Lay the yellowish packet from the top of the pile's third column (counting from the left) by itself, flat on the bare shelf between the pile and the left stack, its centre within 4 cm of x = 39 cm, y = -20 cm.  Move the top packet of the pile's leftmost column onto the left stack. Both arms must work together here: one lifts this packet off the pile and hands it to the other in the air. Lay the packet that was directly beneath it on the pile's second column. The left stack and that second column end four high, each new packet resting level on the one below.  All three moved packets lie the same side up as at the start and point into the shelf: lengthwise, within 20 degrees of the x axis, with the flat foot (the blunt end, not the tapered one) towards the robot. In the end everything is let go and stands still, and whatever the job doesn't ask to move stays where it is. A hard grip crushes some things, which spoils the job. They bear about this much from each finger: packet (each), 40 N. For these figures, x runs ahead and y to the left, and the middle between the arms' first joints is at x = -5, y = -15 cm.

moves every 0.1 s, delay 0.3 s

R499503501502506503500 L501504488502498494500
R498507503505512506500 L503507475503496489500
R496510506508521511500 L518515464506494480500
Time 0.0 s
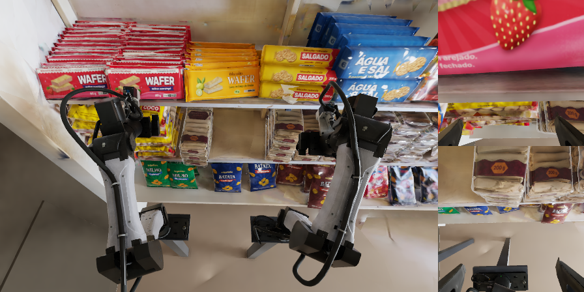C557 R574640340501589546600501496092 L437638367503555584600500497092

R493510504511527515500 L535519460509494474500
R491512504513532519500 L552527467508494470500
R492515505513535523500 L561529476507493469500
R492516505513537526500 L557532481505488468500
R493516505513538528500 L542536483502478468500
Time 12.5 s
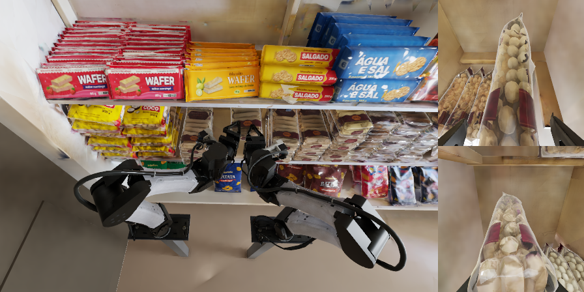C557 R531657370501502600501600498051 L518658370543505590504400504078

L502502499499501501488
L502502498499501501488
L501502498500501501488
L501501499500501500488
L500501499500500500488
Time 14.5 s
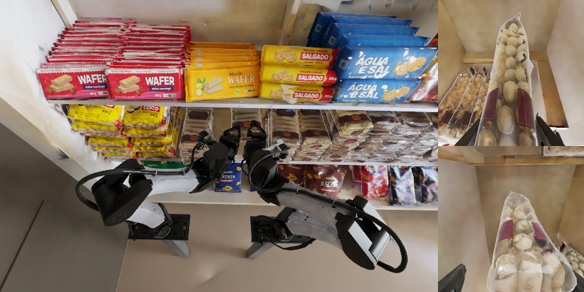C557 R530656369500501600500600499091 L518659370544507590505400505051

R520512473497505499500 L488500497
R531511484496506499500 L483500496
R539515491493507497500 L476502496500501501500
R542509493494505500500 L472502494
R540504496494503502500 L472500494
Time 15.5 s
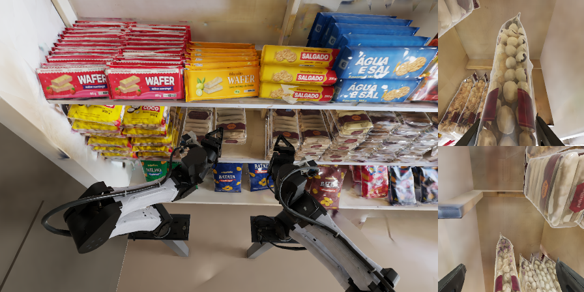C557 R557656353512512599502599488091 L500658366543505590502400504051

R518497499494487501500 L477501492501504502500
R515497500493485501500 L479501492501505502500
R514501502492485501500 L480501492501505502500
R515500502493485501500 L481501492501505502500
R519498502494487501500 L483501492501505502500
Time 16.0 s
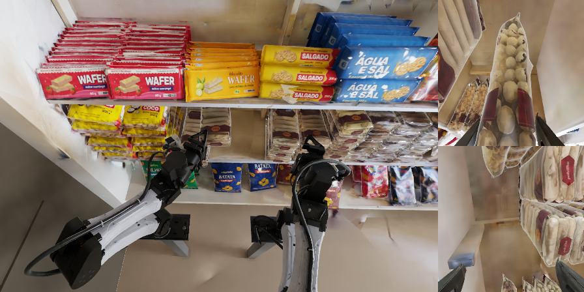C557 R577654351521519596496598482091 L488657363543504590501400504051

R523497501495489500500 L484501492500506502500
R527496501495491499500 L487503492500506502500
R530495500495493498500 L489504492500507502500
R533495500495494498500 L491506492500507502500
R536495500495496497500 L492508493499507503500
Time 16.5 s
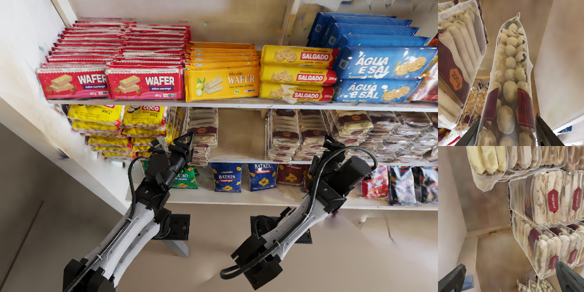C557 R591654350515530594492595470091 L476657361542503591500400504051

R538496500495497497500 L493510494499507503500
R540496499495498497500 L494509494499507503500
R541496498495499497500 L499515495498506503500
R542497498495499497500 L504519496497506503500
R535497498496499497500 L505518498497505503500
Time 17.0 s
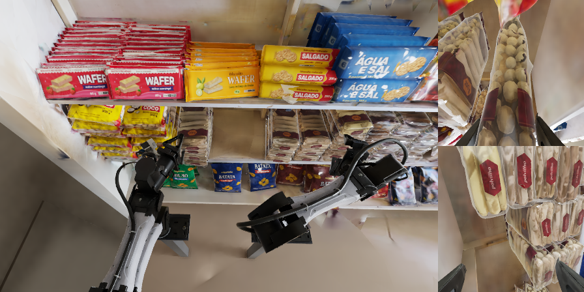C557 R607653349513539591491592462091 L468658359543502590499400502051

R532497498496499498500 L502519500497503503500
R529498498496500499500 L501519500498502503500
R521499498497500499500 L501516501499502502500
R511501498 L500511501
R504503498 L500505501500501502540
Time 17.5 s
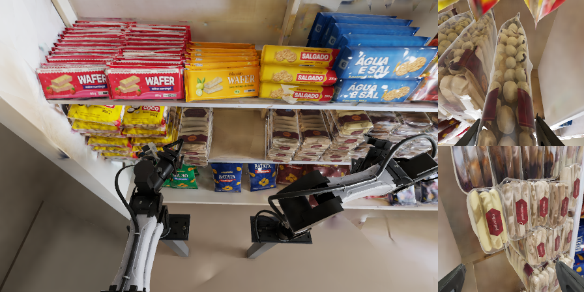C557 R623653348513546588490589455091 L468664357547505588501400506051

R504503498 L500504501499501502540
R503503498 L500504501499501502521
R503503498 L500505501
R502502499 L500505501
R502501499 L500506502
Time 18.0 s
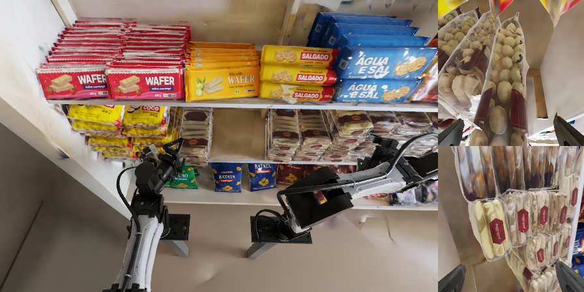C557 R626652348513547587491588454091 L468667357548505588501400505090

L500509502
L500512501
L500512495495499502500
L500512489492497503500
L500504485492496504500
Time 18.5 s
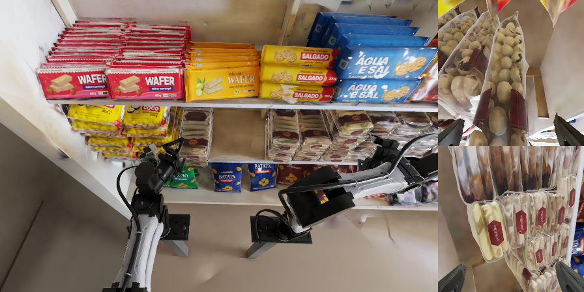C557 R627653348513547587491588453091 L468667357548505588502400504091

L499490484495495505500
L497488486496494506500
L496489488497493505500
L494490491497492505500
L493490496499492503500
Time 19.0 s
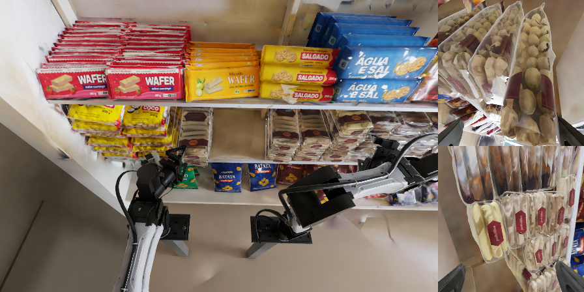C557 R627653348513548587491588453091 L470673351548520586507402519091

L491490497499492502500
L492493495498493502500
L494492493498493501500
L494491493498493501500
L492491495498493500500
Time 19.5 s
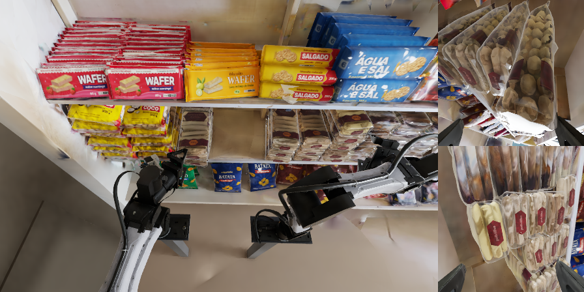C557 R627653348513548587490588453091 L470673347544528585513404525091

L491491498499493499500
L493492500500494498500
L495494500500495498500
L495494500500496499500
L495494500500496499500
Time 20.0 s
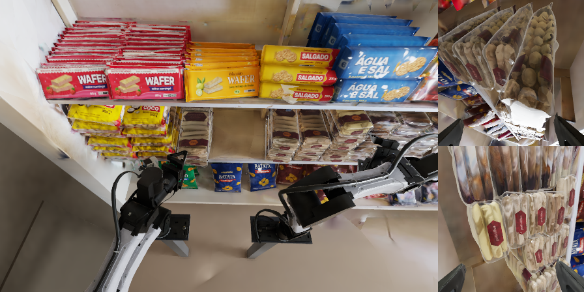C557 R627653348513548587490588453091 L470672345541532586515405528091

L496494500500497499500
L497495500
L498498500
hold
hold
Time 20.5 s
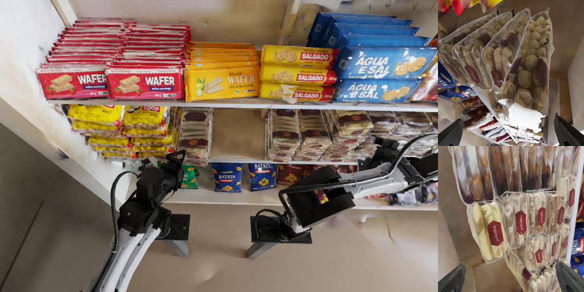C557 R627653348513548587490588453091 L469671345539531587514405528091

hold
L504494501499497500500
L507487502499494500500
L508479504499489500500
L502473508500482500500
L498470512501478499500
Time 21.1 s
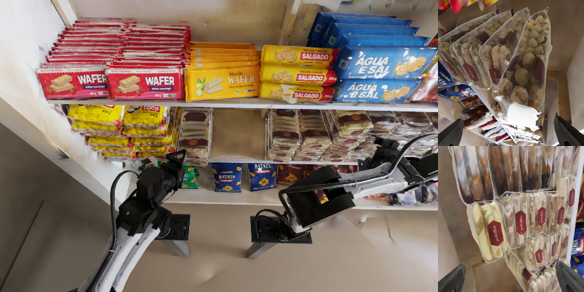C557 R627653348513548587490588453091 L471669344540532586514405529091

L495470515502476498500
L492480522502481498500
L490490526502487498500
L492497527502493499500
L499501525
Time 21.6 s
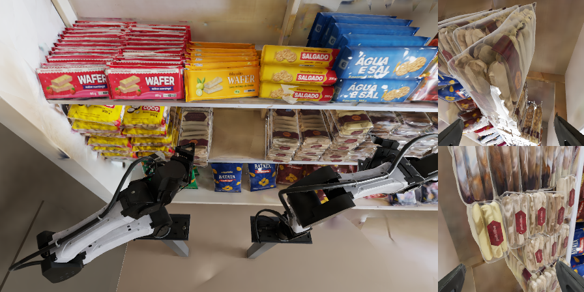C557 R627653348513548587490588453091 L477660346529536589513407533091

L505506525499504503500
L507508524498506504500
L509509521498507504500
L509507517498508503500
L508504511499507502500
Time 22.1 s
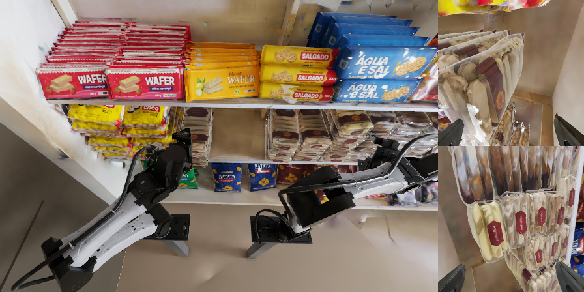C557 R627653348513548587490588453091 L474656359517532593504405532091

L507501506500506502500
L504497494501504501500
L500494484502502501500
L497493477501500501500
L494489476503497500500
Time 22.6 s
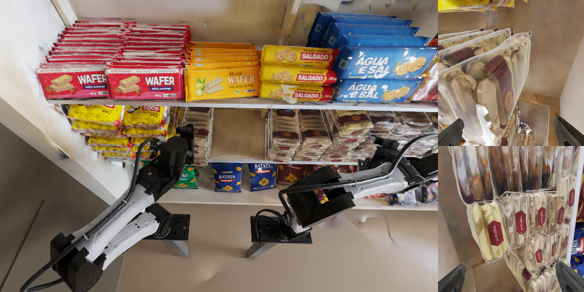C557 R627653348513548587490588453091 L475659364519536592507407535091

L492489480503495499500
L491489484503494498500
L491492490503494498500
L492493492503495498500
L492494492502496498500
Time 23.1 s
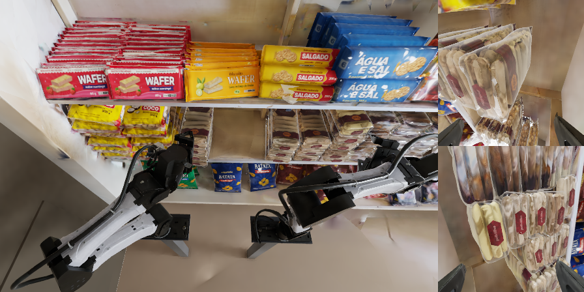C557 R627653348513548587490588453091 L475658354520536591510407535091

L494494492502497499500
L495494492502497498500
L495495492502497498500
L494495492502497498500
L494494495502497498500
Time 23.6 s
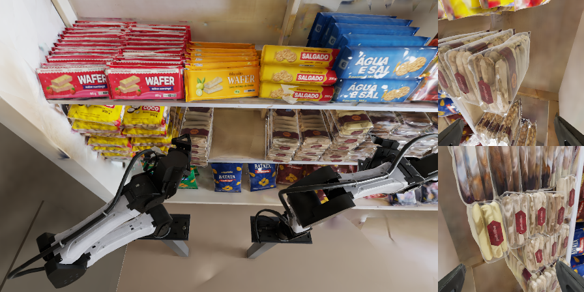C557 R627653348513548587490588453091 L473656350517535592509406534091

L495495498502497498500
L496496499
L498498499
L498498499
L498499499
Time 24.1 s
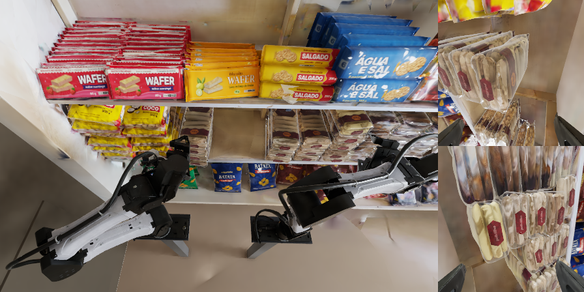C557 R627653348513548587490588453091 L472655349515534593507406533091

hold
hold
hold
hold
hold
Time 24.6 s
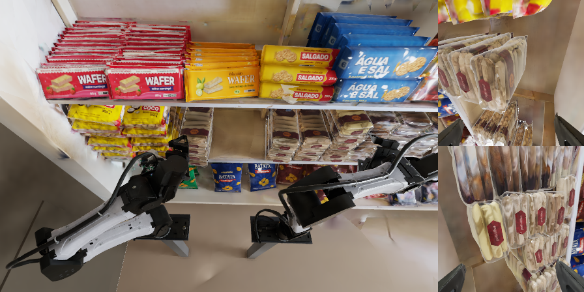C557 R627653348513548587490588453091 L472655348515533593506406532091

R500500515505499499500
R501500529509497499500
R497507539511496503500
R490517543511495510500
R489520539510496512500
R487518526499497514500
R487516514488499514500
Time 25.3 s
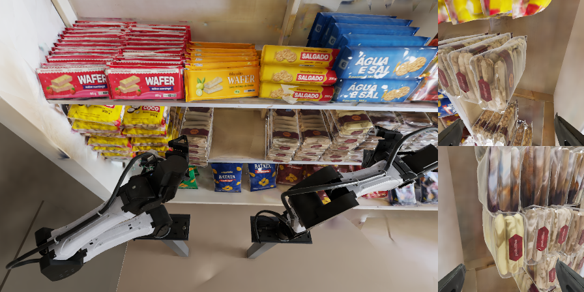C557 R632649358516534593504594465091 L472655348515533593506406532091

R492506510483500507500
R499492511483500497500
R501496510484499493500
R503503509484499493500
R502509507483500495500
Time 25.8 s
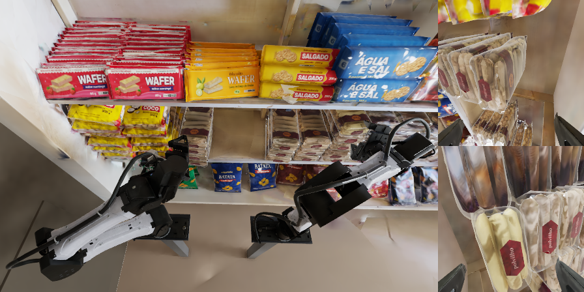C557 R627652365507547588487588455091 L472655348515533593506406532091

R501509507483499495500
R502510506486499495500
R503513504489499495500
R502523501492499496500
R500531499494499497500
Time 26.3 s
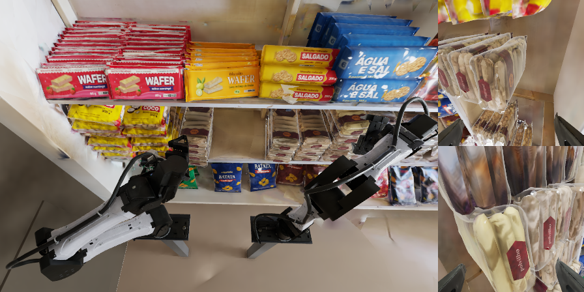C557 R627653367505563578487578438091 L472655348515533593506406532091

R498532499494499498500
R494535497492499500500
R492534495495499502500
R492534493498499502500
R492536490504499503500
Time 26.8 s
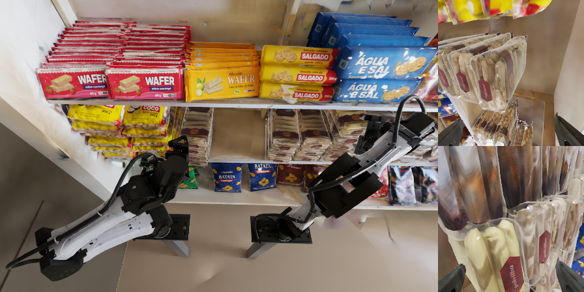C557 R629656368509565575492576435092 L472655348515533593506406532091

R491537488509499504500
R490537485512499506500
R489537483512500508500
R490535483513500510500
R490533484514500511500
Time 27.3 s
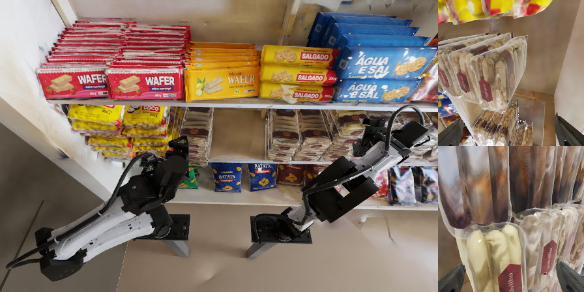C557 R630658368512550586501586450092 L472655348515533593506406533091

R490530484515500511500
R489526485516500512500
R489520486516500513500
R489515488516499515500
R489508494510498516494
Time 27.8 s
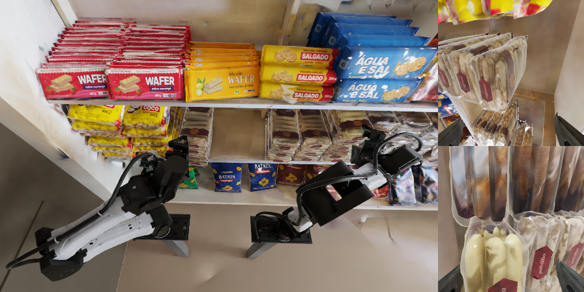C557 R631660364513522597509597477092 L472655348515533593506406533091

R488503499503497517494
R490494500501498512488
R492487500501499507488
R493486500502499504488
R494486501502499501488
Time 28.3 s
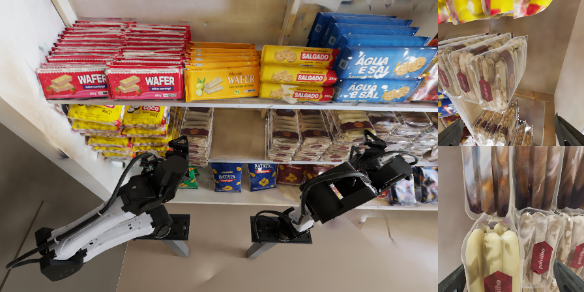C557 R630659362512508599501600491085 L472655348515533593506406533091

R495486501502499500488
R495487501502499500488
R495490501501499499488
R495492501501499499488
R494494501501499499488
